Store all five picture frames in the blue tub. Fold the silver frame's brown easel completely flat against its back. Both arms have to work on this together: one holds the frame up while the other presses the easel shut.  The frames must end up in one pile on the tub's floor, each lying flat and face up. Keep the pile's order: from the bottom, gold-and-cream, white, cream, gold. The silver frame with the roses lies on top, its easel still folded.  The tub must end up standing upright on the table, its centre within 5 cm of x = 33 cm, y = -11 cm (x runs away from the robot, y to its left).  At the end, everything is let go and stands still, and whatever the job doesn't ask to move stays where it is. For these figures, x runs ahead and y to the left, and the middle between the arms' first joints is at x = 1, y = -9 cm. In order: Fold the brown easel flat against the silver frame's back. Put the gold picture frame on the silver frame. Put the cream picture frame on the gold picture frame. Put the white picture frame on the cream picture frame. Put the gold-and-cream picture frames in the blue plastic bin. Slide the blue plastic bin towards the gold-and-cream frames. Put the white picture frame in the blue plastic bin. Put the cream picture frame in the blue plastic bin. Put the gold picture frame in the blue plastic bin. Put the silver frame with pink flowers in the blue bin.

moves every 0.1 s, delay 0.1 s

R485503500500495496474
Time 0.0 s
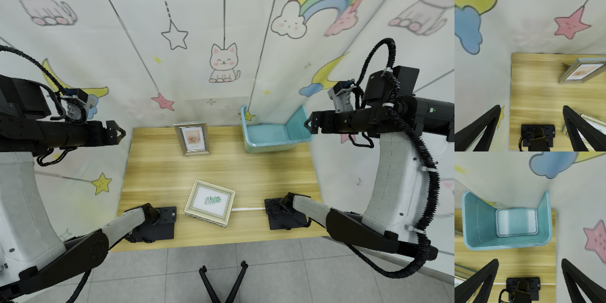C571 R588610313499588547600500502094 L409608303501588547599494508094

R471506500500490491474
R468507500501489490487
R470505499503490488500
R472502499505491487500
R474501500506492488500
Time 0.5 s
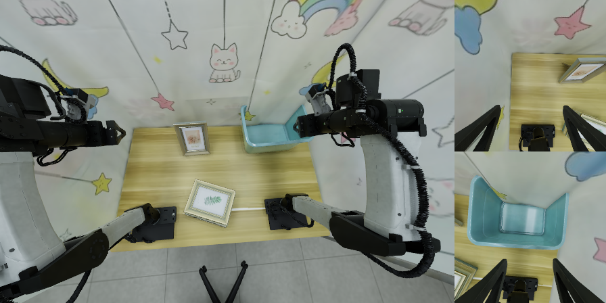C571 R575614313499589545598492520068 L409608303501588547599494508094

R473502501506491487500
R473502502507491486500
R475501502507492488500
R473502503507492488500
R472504505507492487500
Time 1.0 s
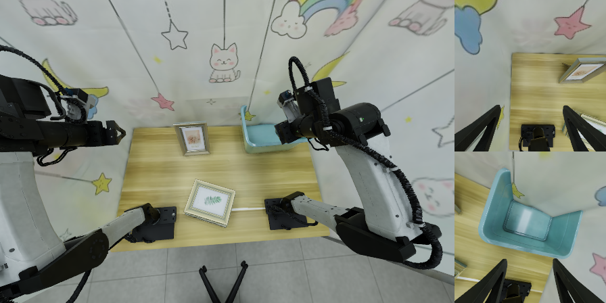C571 R560616313502587549589477538068 L409608303501588547599494508094

R472506505506492487500
R471509506506492487500
R470509507507492486500
R472506506507492488500
R470506507508491487500
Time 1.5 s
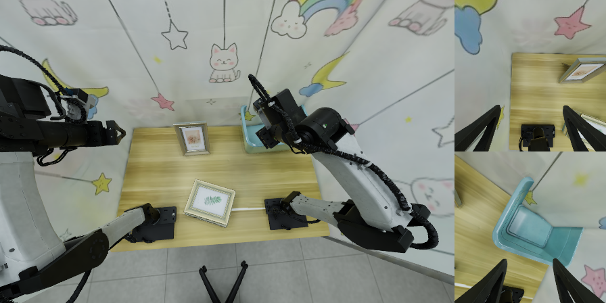C571 R545618314505584554577462552068 L409608303501588547599494508094

R469506507508491487500
R470506507508491488500
R467506507509490487500
R466504508510489487500
R467502507510489488500
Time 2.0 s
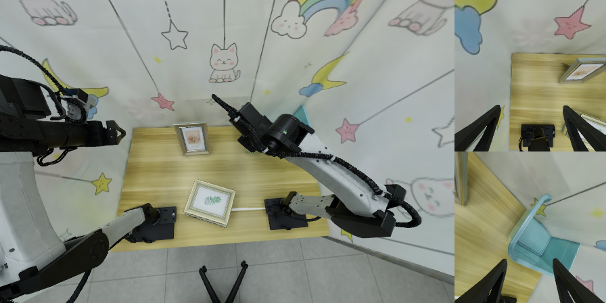C571 R530622314507580559562450560068 L409608303501588547599494508094

R465501508511488488500
R463498509512488489500
R463496509512488490500
R460496509513488490500
R459497509514488490500
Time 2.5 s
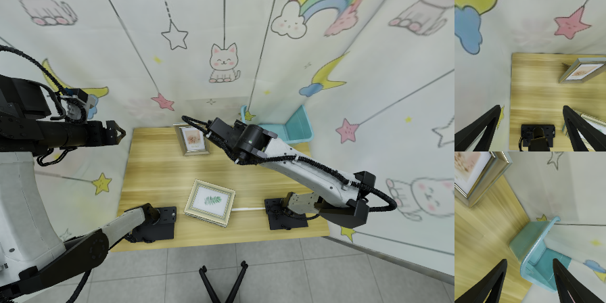C571 R515626315507575566543438566068 L409608303501588547599494508094

R460496508513488490500
R458497508514488490500
R457496508514487490500
R458496508514488491500
R456496508514488491500
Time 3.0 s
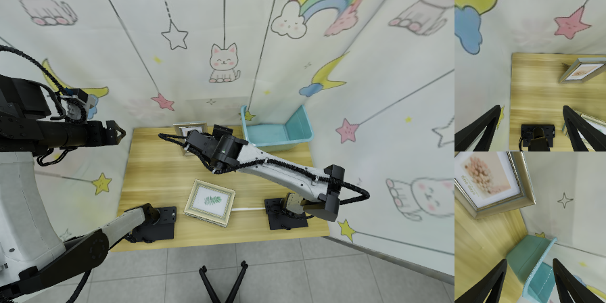C571 R498630316502567575523427564068 L409608303501588547599494508094

R456496508515488491500
R457496507515488492500
R469494506512491494500
R473492506511493496500
R475491507511495497500
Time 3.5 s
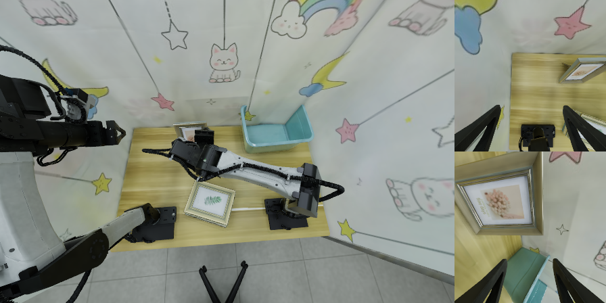C571 R483632317495558581505419559068 L409608303501588547599494508094

R474492506511495497500
R476494504509495497500
R480494503508496497500
R484492504508498498500
R485492504508498498500
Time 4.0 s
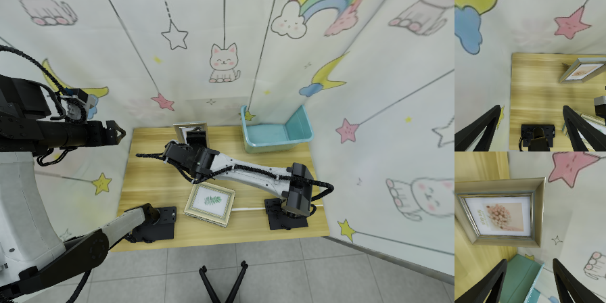C571 R475633318491553584498416553068 L409608303501588547599494508094

R486493503507498498500
R486494503506498498500
R486494502506499499500
R489494502506499499500
R492494502505500500500
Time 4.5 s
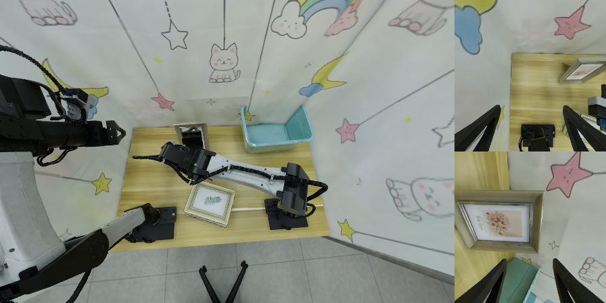C571 R471633318489551585494414550068 L409608303501588547599494508094

R495494502505501500500
R496495502504501500500
R497495502504501499500
R497496502504501499500
R497496501503501499500
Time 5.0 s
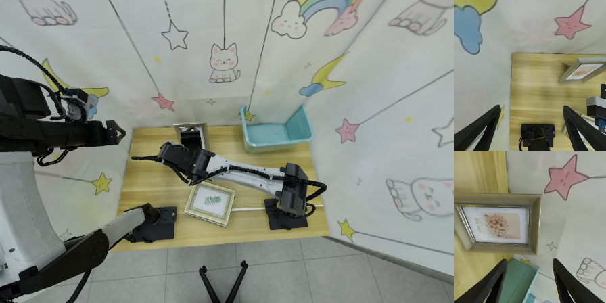C571 R470632318489549586494413549068 L409608303501588547599494508094

R498497501
R499497500
R500498500
hold
hold
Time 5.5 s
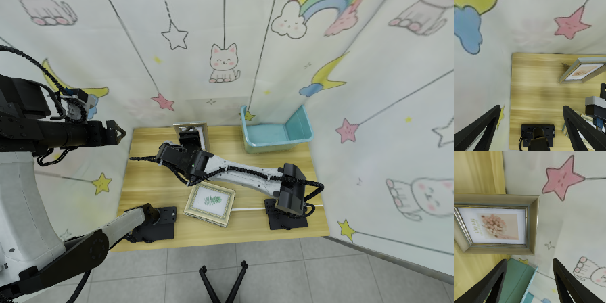C571 R470631319489547588494412546068 L409608303501588547599494508094

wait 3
R500508513499501500500
R499514524
R498517531500502500500
R500513527
R499509524
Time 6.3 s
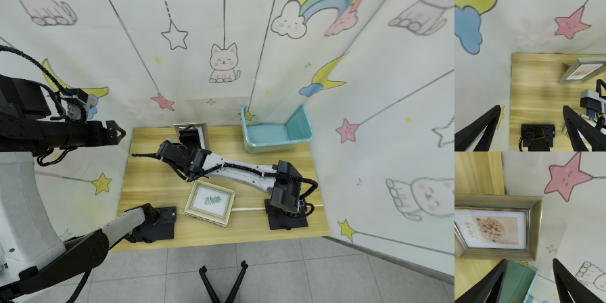C571 R469635323492546588493411546068 L409608303501588547599494508094

R497505520499499503500
R496506519498499504500
R496508519498499503500
R496507516498499503500
R496506514498498503500
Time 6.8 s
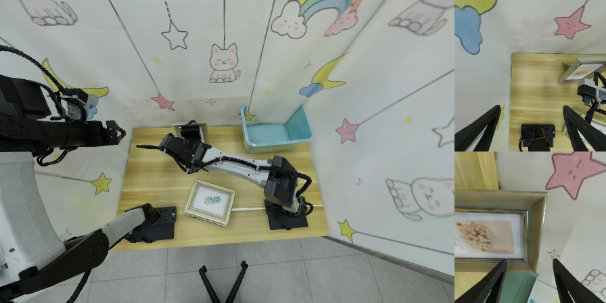C571 R469637329493546589493411545068 L409608303501588547599494508094

R496505513498498503500
R497505514498499503500
R498506514498499503500
R498506512498499503500
R498504510498498503500
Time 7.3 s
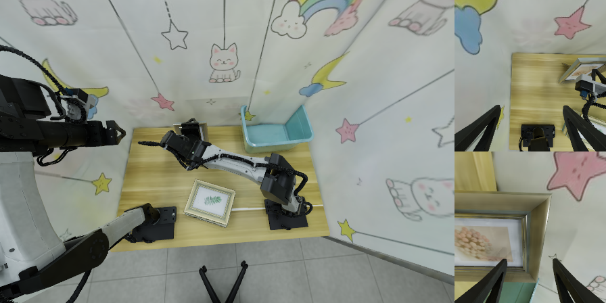C571 R469639332493546589494411545068 L409608303501588547599494508094

R498503508498498502500
R498504506498498502500
R499504506497499502500
R499504506497499502500
R499504506497499502500
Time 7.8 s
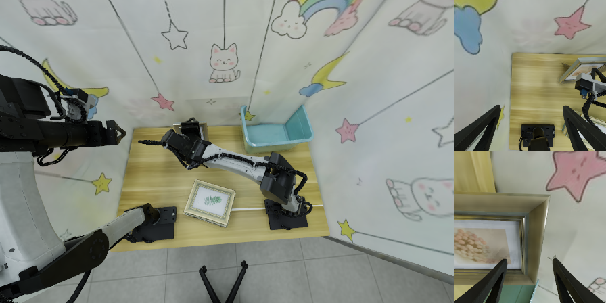C571 R468639333492545589494411545068 L409608303501588547599494508094

R500504505
R500502503
hold
hold
hold
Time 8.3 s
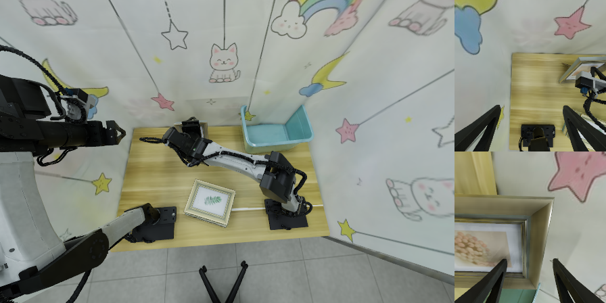C571 R468640334491548588494412547068 L409608303501588547599494508094

hold
hold
R500500500501500501460 L500500500500500500460
R500500500501500501460 L500500500500500500460
R501500500501500500460 L500500500500500500460
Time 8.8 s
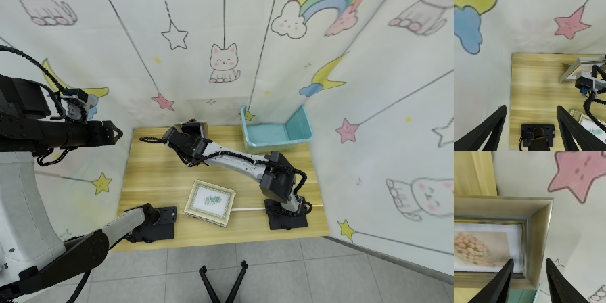C571 R468640334490547588495412547039 L409608303501588547599494508065

R502501500500500499471 L500500500500500500460
R502501499500500499474 L512500498503507497460
R502502499500500499474 L524501496507513494474
R502490497500500499474 L535500495510519491491
R503478496 L541494495514523490500
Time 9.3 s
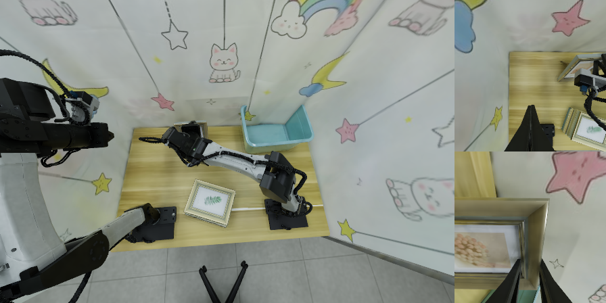C571 R468640334490547588496412547027 L411610302506589546600491504000

R506466491499499500490 L545489497516525489500
R509455487499498501490 L547491498517527488500
R517450479498494506490 L544492499515525488500
R525443473497490510490 L541491499515524489500
R529441470497488513490 L537489500514522491500
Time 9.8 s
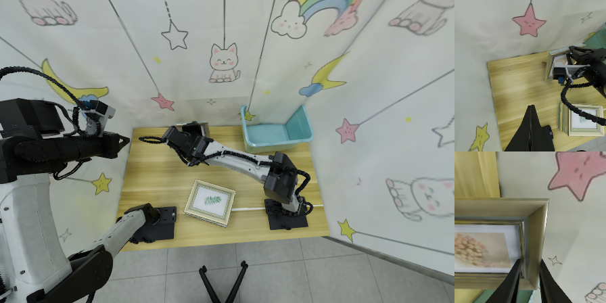C571 R471637332490551585492414550027 L424611299528581552596480479000

R527443469498485515490 L537489498514521491500
R525450471499484515490 L537489497514521491500
R522458474500484514490 L535490496513520491500
R521458474502483514490 L535489496513520490500
R520454474504482516490 L535489496513521490500
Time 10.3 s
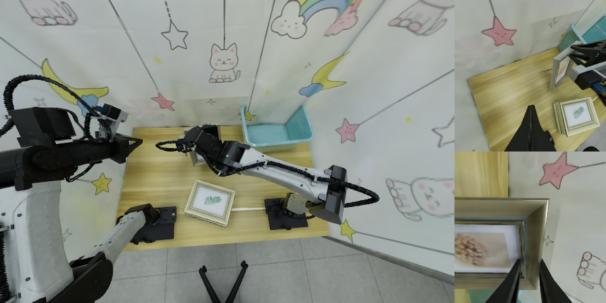C571 R483625321471554579491416554027 L435611297546572552587475458000

R518454474505483516490 L534490495513520490500
R518451474507482517490 L535489494513521490500
R517450473508481517490 L536488493514521489500
R515456476508483515490 L533487494513519490500
R516454475510482515490 L534488493513520490500
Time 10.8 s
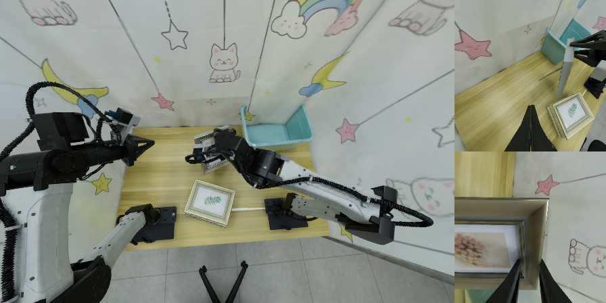C571 R493617312452548573491414551027 L445611296562562547575472440000

R517453473512481516490 L535487492514521489500
R516458475511483514490 L532488492513519490500
R517454473513482514490 L532488491513520489500
R517452471515481515490 L534487491514522488500
R514459474513483513490 L530487491512519489500
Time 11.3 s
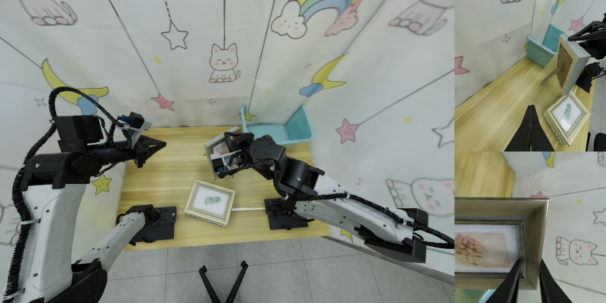C571 R502608304436538567491410542027 L455611294576552539559472424000

R516457472515482513490 L532487490512520488500
R517455470517480513490 L534487490513521488500
R514462474515483511490 L529489491511519489500
R516458470518482511490 L529489491511520488500
R516457466520480511490 L532489491512521487500
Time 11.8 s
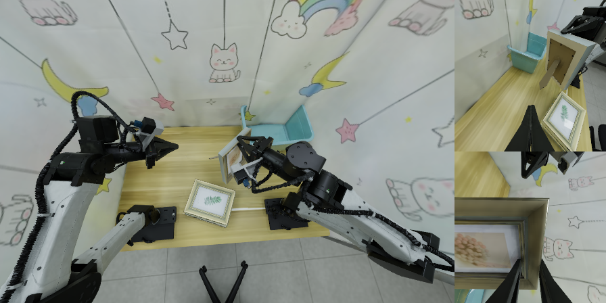C571 R510600297423524560492404529026 L465610291587541528540476412000

R513465471517484510490 L527492492509518489500
R516461468519483510490 L528492491509520488500
R517461465521481509490 L530490492510521487500
R514466471518484508490 L536493489511525486500
R506471474514487507490 L538493487511526485500
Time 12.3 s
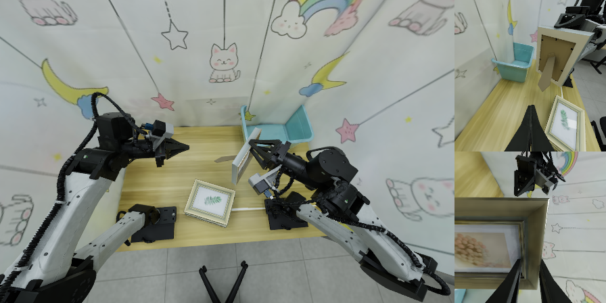C571 R518592291415510552496401512026 L475610289595530512518481404000

R497478477510488505490 L537491488512526484500
R496483483507491504490 L536490487512526483500
R498483486507493504490 L533491488509520487500
R499483488506495505490 L529492489506513490500
R500484490506496505490 L523491490504508493500
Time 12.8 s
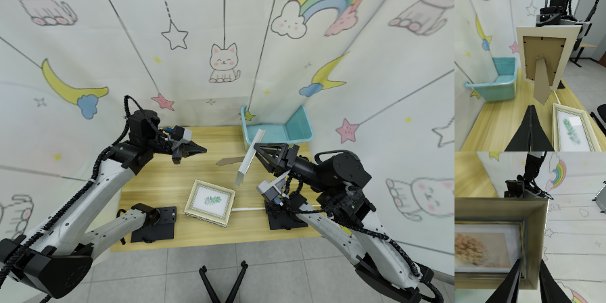C571 R519588286411505545497400506026 L488611286598517489491491401000

R501486492505498504490 L519492493502505495500
R500491495503498503490 L516494496500503497500
R500496497 L514499498
L512502499
L511503499
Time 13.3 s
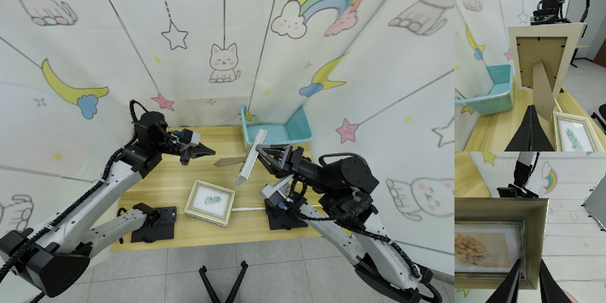C571 R519584283409499542501400500026 L495609283598513484485495401000

R500502502 L511503499
R500502502 L511503499
R500503502 L508503499
R500502502 L505503500
R500502501 L503503500
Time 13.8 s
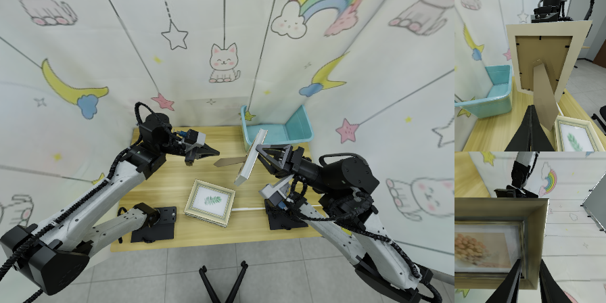C571 R519584283409498542502400500026 L498609283598512484485495401000

R500502501 L503503499
R500502501 L503503499
R500502501 L503504498
R500502501 L502503498
R500502501 L501502499
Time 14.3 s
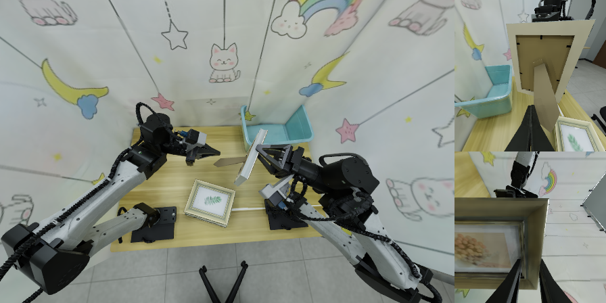C571 R519584283409498542502400500026 L498610283598512484485494401000

R500502501
R500502501
R500502501
hold
hold
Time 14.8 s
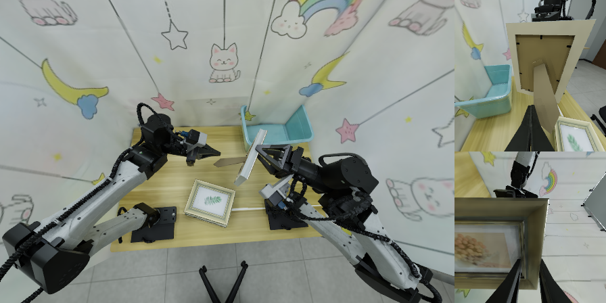C571 R519584283409499542501400500026 L498610283598512484485494401000

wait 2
L505509491
L511517482
L515521477
L515514479503498498500
L516503483505497497500
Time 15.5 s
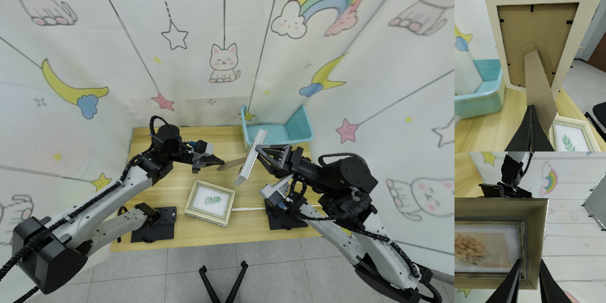C571 R519584283409499542501400501026 L502619277597514480482489402000

L518498485506497496500
L513491492506496496500
L513490494505496496500
L513491496504496496500
L511491496504497497500
